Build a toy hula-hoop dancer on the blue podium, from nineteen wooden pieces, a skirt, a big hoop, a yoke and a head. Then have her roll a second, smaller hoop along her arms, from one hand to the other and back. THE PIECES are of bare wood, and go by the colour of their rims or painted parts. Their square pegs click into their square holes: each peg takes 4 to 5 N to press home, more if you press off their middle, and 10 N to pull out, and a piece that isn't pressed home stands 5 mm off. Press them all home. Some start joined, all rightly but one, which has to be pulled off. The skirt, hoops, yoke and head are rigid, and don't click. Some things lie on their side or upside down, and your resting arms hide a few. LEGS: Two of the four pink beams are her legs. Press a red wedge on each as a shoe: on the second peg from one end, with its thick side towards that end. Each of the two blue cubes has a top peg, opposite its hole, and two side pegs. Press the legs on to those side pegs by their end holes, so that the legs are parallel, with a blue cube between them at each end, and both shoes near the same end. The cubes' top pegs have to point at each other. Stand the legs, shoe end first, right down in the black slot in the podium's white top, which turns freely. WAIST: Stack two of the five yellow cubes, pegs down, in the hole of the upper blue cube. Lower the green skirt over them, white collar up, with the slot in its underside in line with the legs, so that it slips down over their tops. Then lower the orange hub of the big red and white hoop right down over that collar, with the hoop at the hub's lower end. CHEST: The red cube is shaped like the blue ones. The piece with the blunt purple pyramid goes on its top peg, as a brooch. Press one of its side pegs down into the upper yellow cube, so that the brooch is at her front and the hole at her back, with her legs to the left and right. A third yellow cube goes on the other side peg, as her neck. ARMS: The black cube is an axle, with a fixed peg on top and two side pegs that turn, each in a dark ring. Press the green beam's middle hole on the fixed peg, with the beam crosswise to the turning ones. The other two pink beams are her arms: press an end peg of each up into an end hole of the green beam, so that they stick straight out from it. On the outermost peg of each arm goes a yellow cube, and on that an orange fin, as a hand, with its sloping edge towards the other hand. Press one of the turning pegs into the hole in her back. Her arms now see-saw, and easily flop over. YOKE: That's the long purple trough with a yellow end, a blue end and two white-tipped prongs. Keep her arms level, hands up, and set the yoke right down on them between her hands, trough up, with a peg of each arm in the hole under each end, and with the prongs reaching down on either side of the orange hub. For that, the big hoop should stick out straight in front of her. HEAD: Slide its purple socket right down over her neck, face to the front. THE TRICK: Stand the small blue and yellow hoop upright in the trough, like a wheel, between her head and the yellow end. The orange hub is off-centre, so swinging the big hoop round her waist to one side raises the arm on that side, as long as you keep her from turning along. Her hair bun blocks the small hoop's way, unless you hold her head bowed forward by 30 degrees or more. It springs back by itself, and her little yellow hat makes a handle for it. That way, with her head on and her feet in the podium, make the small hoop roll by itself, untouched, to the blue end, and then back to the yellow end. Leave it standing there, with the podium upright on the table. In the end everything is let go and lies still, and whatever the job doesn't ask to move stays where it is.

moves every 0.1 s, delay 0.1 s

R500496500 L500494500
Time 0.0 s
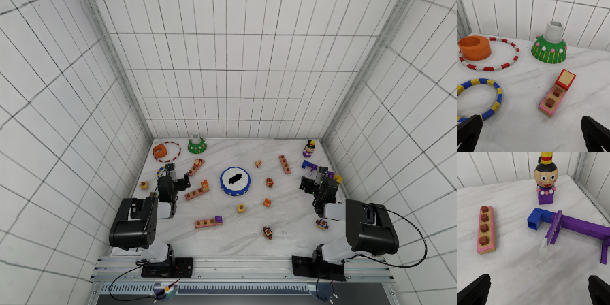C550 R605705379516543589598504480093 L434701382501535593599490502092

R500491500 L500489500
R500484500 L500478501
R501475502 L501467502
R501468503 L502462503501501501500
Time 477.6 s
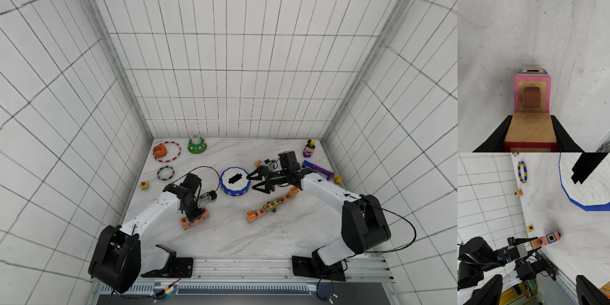C550 R521682358412547508545587482069 L462705331521597511548500412031

L493516485493500503490
L493516485493500503490
L492516485493500503490
L492516485493500503490
L489518482491499505490
L486519479490499507490
L486519479490499506490
L486519479490499506490
L486519479490499506490
L486519478490500506490
L486519478490500506490
L487519478490500506490
L494515485493500502490
L500512491496500499490
L501512492496501498490
L500512491496501499490
L500512490495500499490
L500512490495500499490
L499512490495500499490
L499512491495500499490
L499512491495500499490
L500502495498500499490
L500491499500500499490
L500491499
L500491500
L501496501
L501499502
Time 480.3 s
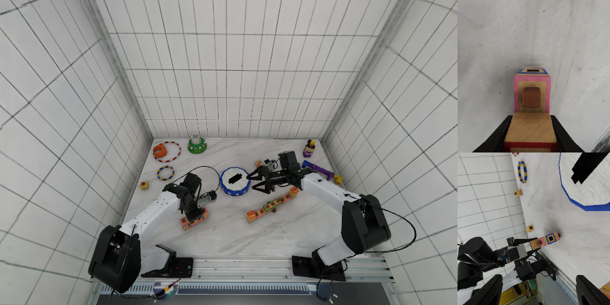C550 R521682358412547508545587482069 L462705331520597510548499412031

L501502502
L501502502
L501502501
L501502501
L500502501
L500502501
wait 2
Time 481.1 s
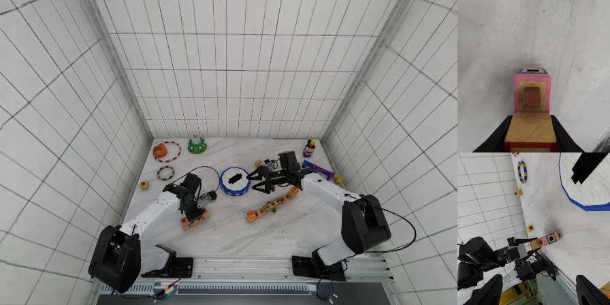C550 R521682358412547508545587482069 L462705331520597510548499412031

hold
hold
hold
hold
hold
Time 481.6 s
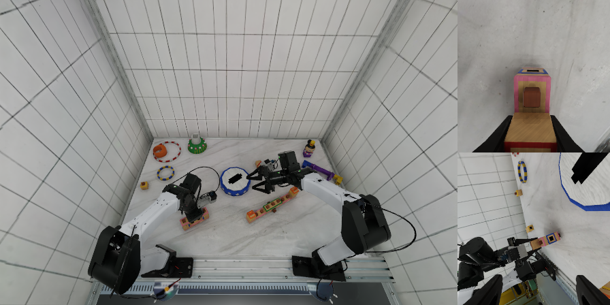C550 R521682358412547508545587482069 L462705331521597511548500412031

hold
hold
R502503509503501496486 L501496501
R504506517505502493486 L502492500
R507511529508503487492 L502485500
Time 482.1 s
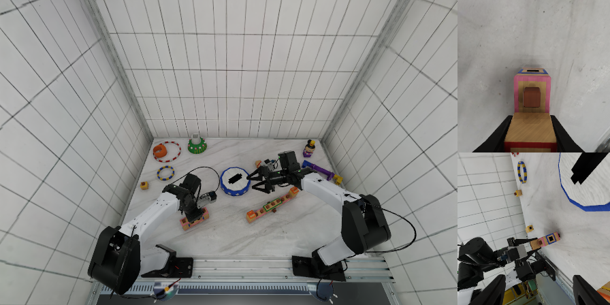C550 R521682359413548508546587483060 L462705331521597511548500412031

R510517539510504482500 L502478501
R515523543510504478500 L502472501
R519526544511503475500 L501468501
R516523530507502480500 L499473501
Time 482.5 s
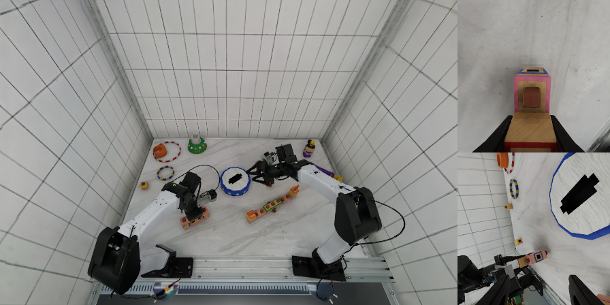C550 R522684370420558517558581490056 L463702331522597510548499412031

R518524530507501479500 L498475499
R519525531507500476500 L498477498
R520526539508499473500 L497478499
R522528540507498471500 L498479500
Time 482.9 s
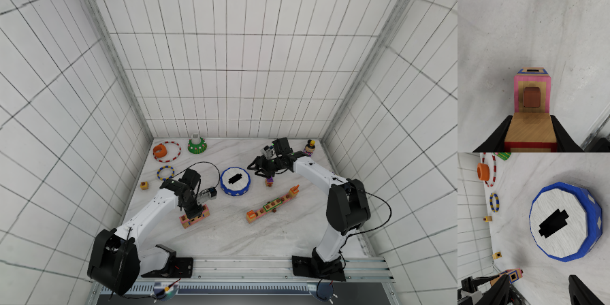C550 R526688381433571523572569496056 L463698331522597510548498412031

R523530536506496471500 L498482500
R524531532505495470500 L498485501
R524530529503494471500 L498486501
R525529527502494471500 L499486502
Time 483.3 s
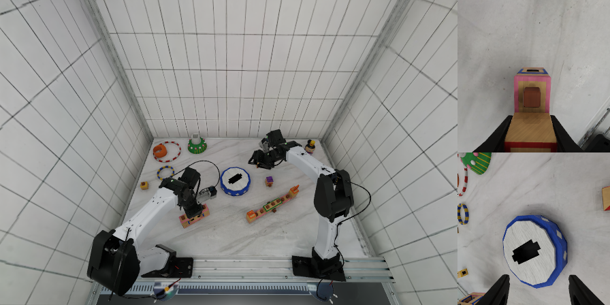C550 R530692394451583528587549504056 L463696331522597509548498412031

R524527524501493472500 L499486502
R524527521500493473500 L499486503
R523526518498493475500 L499487503
R522526516498493476500 L499487503
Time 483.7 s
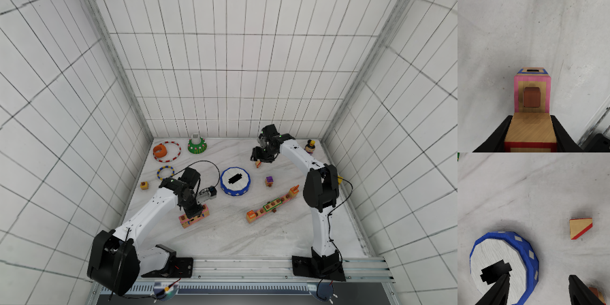C550 R534696404469590530595528512056 L463696330522597509548498412031

R521525512497494477500 L499487503
R520524510496494478500 L499487503
R518525508496495481500 L499487502
R515526505495495484500 L499488502
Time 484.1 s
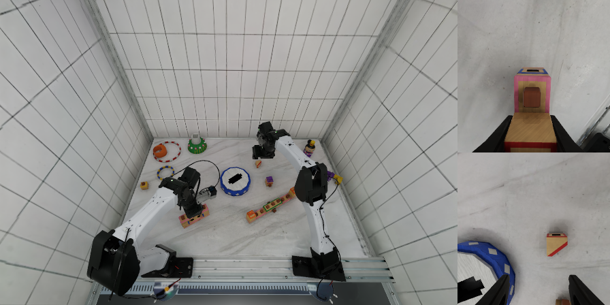C550 R538699411483594531598513517056 L463696330522597509548498412031

R512524499494496487500 L498493501
R509523498495497490500 L498496500
R507521497496498493500 L498497500
R506520498496499494500 L498497500
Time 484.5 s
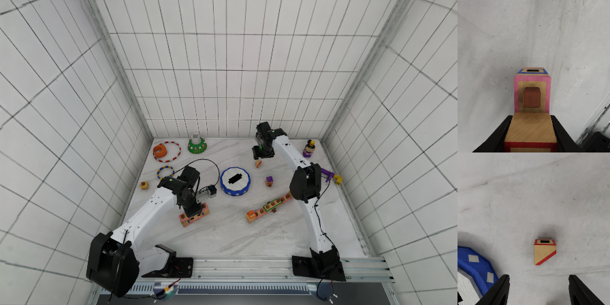C550 R541703414491595530598502521056 L463694331522597510548498412031

R505522499496499495500 L498497501
R505523499496500495500 L498497501
R505522499497500495500 L498497501
R505520500497500496500 L498497501
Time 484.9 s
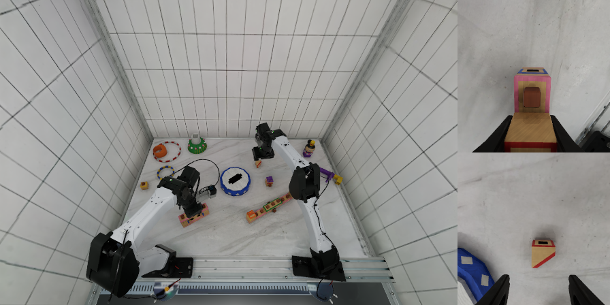C550 R541705414493596528598501521056 L463694330522597510548498412031

R504519500498500496500 L498497501
R504519499497500497500 L498497501
R504518499497500497500 L499497502
R504517498497500497500 L499499502
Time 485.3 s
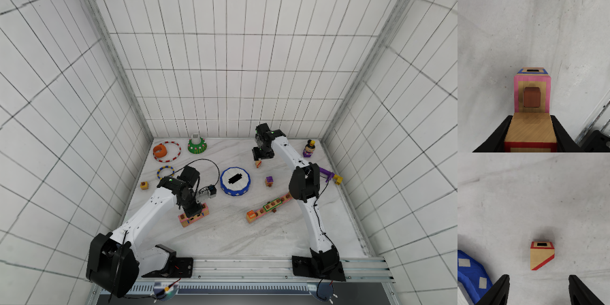C550 R541706414493595529598500521056 L463693330522597510548498412031

R503517498497500497500
R503517498497500497500
R504517498497500497500
R504517498497500497500
R504517497497500497500
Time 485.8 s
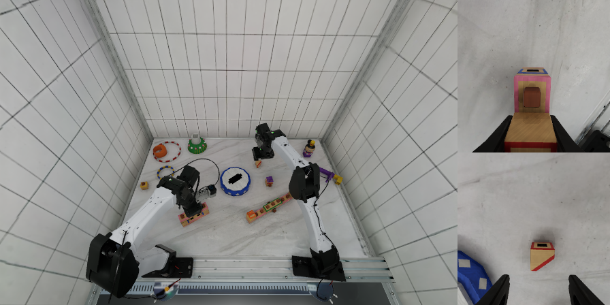C550 R541706414493595529598500521056 L463693331522597511548499412031

R504517497497500496500
R504516497497500497500
R504513498497500497500
R504514498497500497500
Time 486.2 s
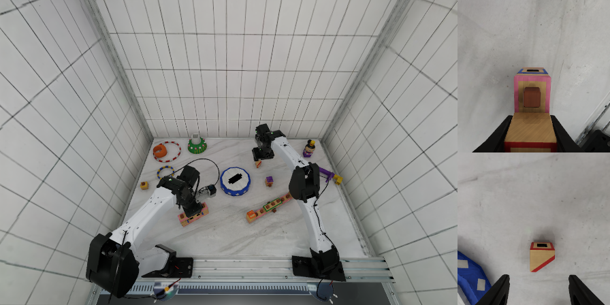C550 R541707414493596529598500521056 L462693331521597511548499412031

R504513498497500497500
R504513498497500497500
R504513498497500497500
R503513498497500497500
R503513498497500497500
R503512498497500497500
R504509498498500497500
R504507498498500497500
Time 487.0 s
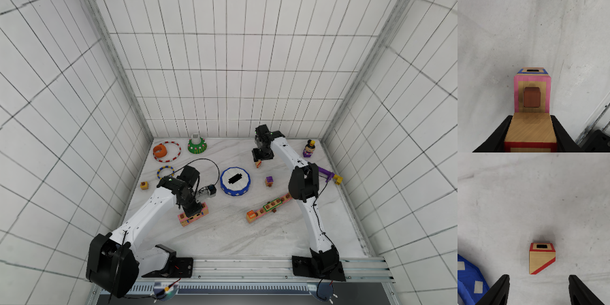C550 R541709414494596528598500521056 L462693331521597511548499412031

R503507498498500498500
R503507498
R503507498
R503507498
R503507498
R502507498
R502507498
R502507498
R502507498
R503514500
R503520502
R502519502
R501519503
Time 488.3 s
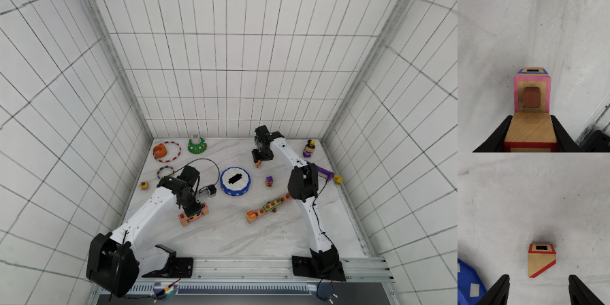C550 R541711414495596527598499522056 L462693331521597511548499412031

R501518503
R501519503
R501518502
R501518502
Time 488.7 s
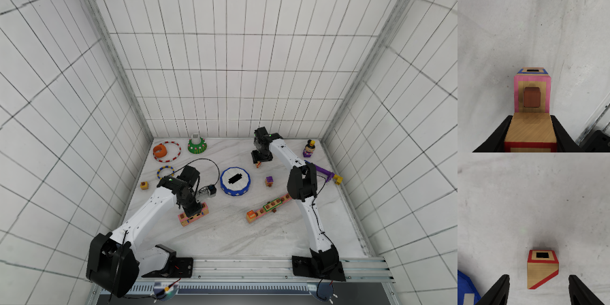C550 R541714415495596527598499522056 L462693331521597511548499412031

R502517502
R502514501
R502515501
R502516502
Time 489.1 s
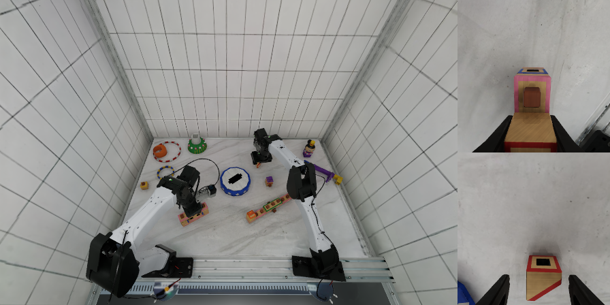C550 R541717416495596527598499522056 L462693331521597511548499412031

R502515501
R502512500
R502509500
R502508500
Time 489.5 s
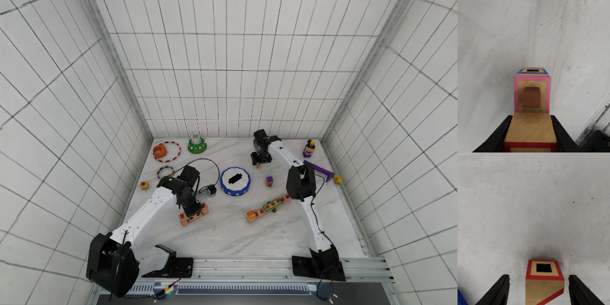C550 R541718416495596527598499522056 L462693331521597511548499412031

R502508500
R502508500
R502508500
R502508500
R502508500
R503507500
R502507500
R502507500
R502507500
R504511500499501497500
R506514500498502497500
R506515500498502496500
R505511501499502497500
R504505501
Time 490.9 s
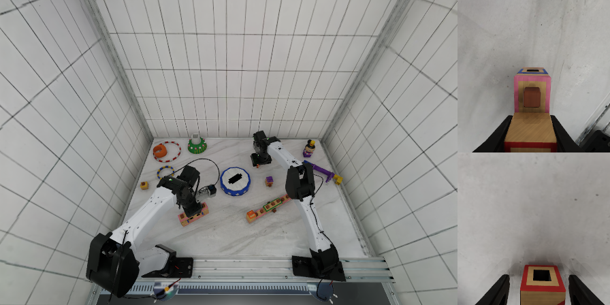C550 R541722416497597525598497522056 L462693331521597511548499412031

R500496500501501500500
R496491500501500502500
R496491500
R497491500
R498491500
R498491500
R498491500
R498491500
R498491500
R499492500
R499492501
R499492501
R499492501
R499492501
R499492501
R500487502503500501500
R501481504504501502500
R501481504504501502500
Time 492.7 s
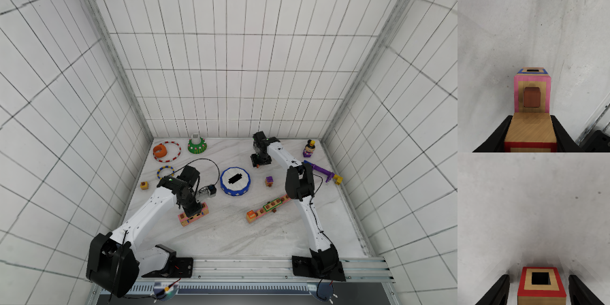C550 R542722416497597525598497522056 L462693331521597511548499412031

R500484503503501502500
R499492501
R500499500500500500500
R499502499
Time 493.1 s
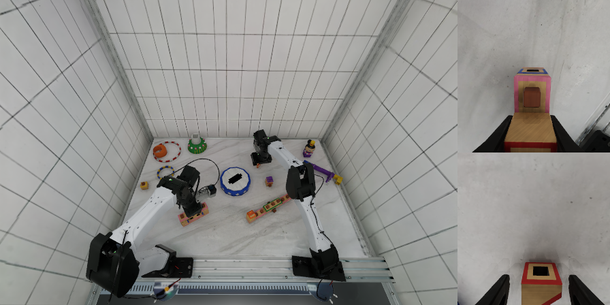C550 R541720416496596526598498522056 L462693331521597511548499412031

R499504499499500499500
R499504499
R501504499
R501506499
R501507498
R501507498
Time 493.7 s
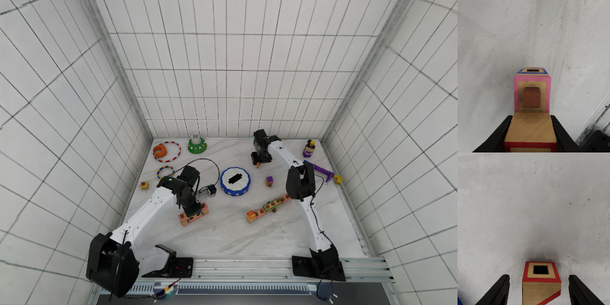C550 R541719416496596527598498522056 L462693331521597511548499412031

R501507498
R501507498
R501507498
R500507498
R501507498
R501507498
R501507498
R500507498
R501507499499500500460
R502507499499500500460
R501507499499500500463
R501507498499500500470
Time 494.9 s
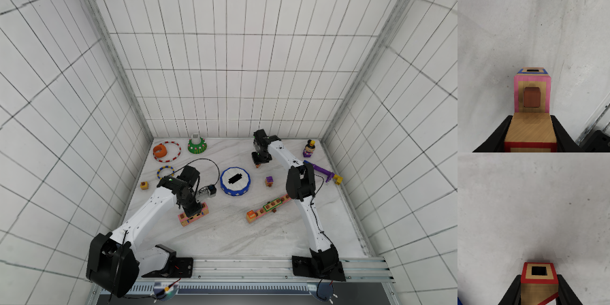C550 R541719416496596527598498522030 L462693331521597511548499412031

R500507498499500500470
R501507499499500500470
R501507499
R501507499
R500507499
R500507499
R500507499
R500507499
R500507499
R500507499
R500507499
R501500499 L501498499502504502490
R501493499 L502497498503507503490
R500483498 L502495498506512506490
R499473498 L502493499508515509490
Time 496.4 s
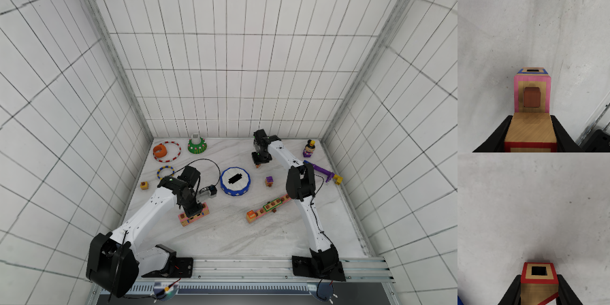C550 R541718416496596527598498522031 L463693330521597511545500411031

R496469495500496501490 L501490500510518511490
R494473489498493501490 L500487501512519512490
R490480482497488502490 L500484503514520512490
R486474481499483504490 L500481505515521512490
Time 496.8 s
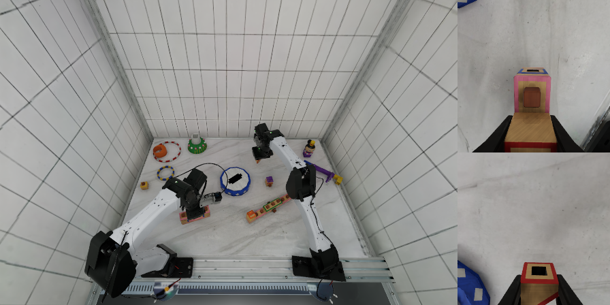C550 R540708417493596529597499524031 L464693328514598513527508404031

R479469481503479506490 L500479506516521512490
R474463481506476508490 L500479506516521513490
R469461483509474510490 L500479506516520513490
R467463486511473511490 L500478507516520513490
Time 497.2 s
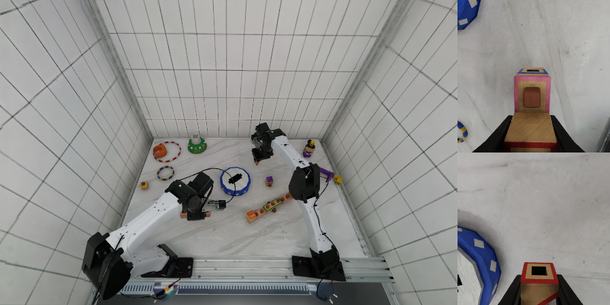C550 R536703411484596525591504540031 L466691328508598521503520402031

R468469487512472511490 L500478507516520512490
R468472487512472511490 L501477507517520512490
R468472487513472512490 L501477507517520512490
R467471487514472512490 L501476507517520512490
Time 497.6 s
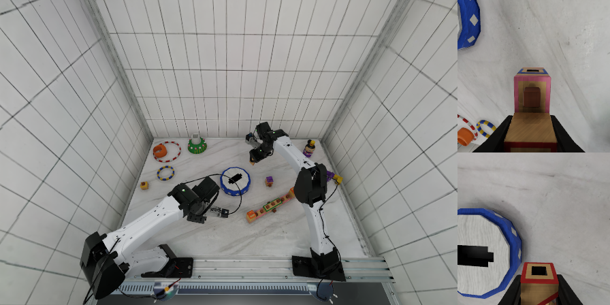C550 R529697406470592526578509562031 L467689327503595530478530407031

R468470486515472512490 L501476508517519513490
R467469486516473512490 L501475508518519512490
R468470485516473512490 L502474508518519512490
R468471485517473513490 L501473509519518512490
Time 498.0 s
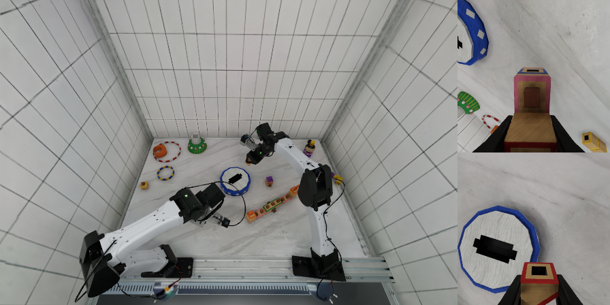C550 R522692401455586525560508579031 L468686327500592540455535418031

R469472484517473513490 L502473508519518512490
R470472483517473513490 L502473508519518513490
R470472483518474513490 L502473508520518512490
R470472482518474513490 L502473509520517512490
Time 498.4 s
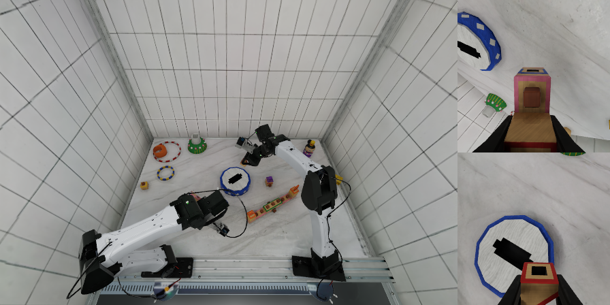C550 R515688397442578523540503592031 L470682326500586551434538435031

R470473481519474513490 L502472508520517512490
R470472481519474513490 L503473508520517512490
R471474480519475513490 L503474508521517513490
R472474479519475514490 L503474508522516512490
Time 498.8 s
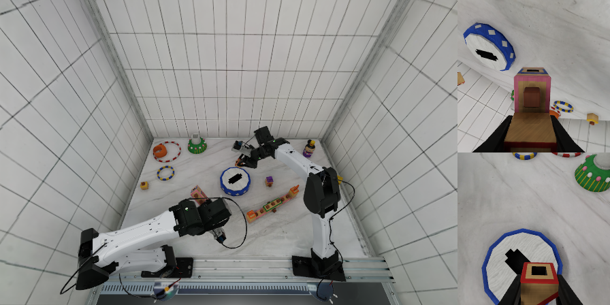C550 R507684392430569518519493598031 L472678326502579562418537455031

R473475478520475514490 L503475507522515512490
R474474478520476515490 L503474507522515512490
R474475478520476515490 L502474507521513511490
R475475477521476515490 L502475507521512510490
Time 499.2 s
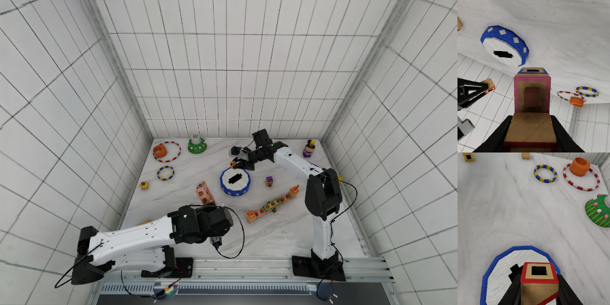C550 R501681386420559512499479598031 L474674326507570572408532478031

R475476477521476515490 L500477507518508508490
R476477475521477515490 L500479507516506506490
R477477475521477516490 L498482508513502503490
R478478475521478516490 L497485507510500501490
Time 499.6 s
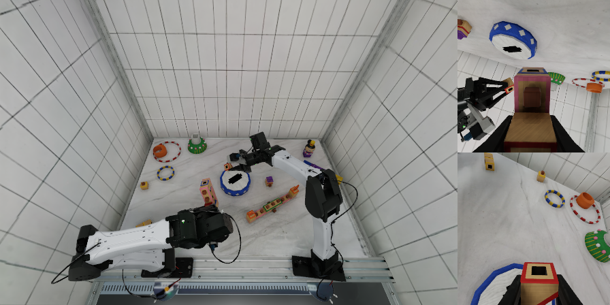C550 R494679381413549504483463591031 L476671326510562578403525492031

R479478475521478516490 L497486507509498500490
R480479475521478516490 L497487506508498499490
R480480474521478517490 L497487506507498499490
R481482473521479517490 L498488506507498498490
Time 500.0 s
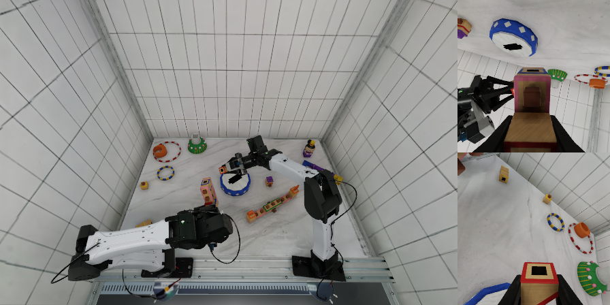C550 R489677375409540496473447581031 L476670326510561579403523494031

R481486473521479517490 L498488506507498498490
R482488473521480517490 L497488506507497498490
R483490474520480517490 L497488505507497498490
R484495474519481517490 L497488505507497498490
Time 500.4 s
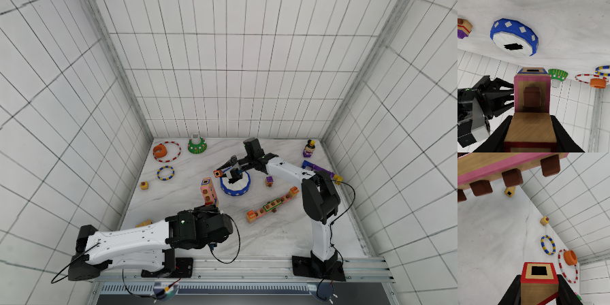C550 R483674368405528484468428561031 L476670326510560579403523495031

R486498475517483515490 L497488505507497498490
R488503476514485512490 L496488506506497498490
R490505480510488510490 L496488506506497498490
R493505483507491507490 L496488506506497498490
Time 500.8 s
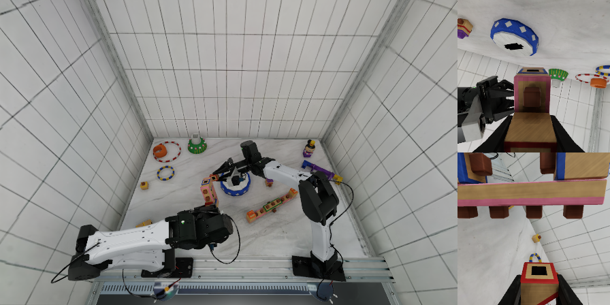C550 R480672361405519474471415544031 L476670326510560579403523495031

R495506485504494505490 L497488505506497498490
R496506486502495503490 L497488505506497498490
R496504485502496503490 L497489505506497498490
R497500486502496502490 L497490505505498498490
